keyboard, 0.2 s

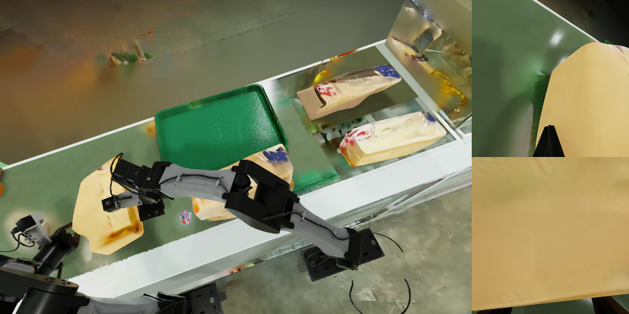R -348 726 217, -54 84 2, -32 -22 92, 80. L -532 713 152, 6 51 86, 81 -53 26, 0. Camera 770, -8 90 44, 100 9 0

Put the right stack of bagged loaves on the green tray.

R> a21 r16 s13 q2 j5 L> d25 f3 w6 i1 e2 l4
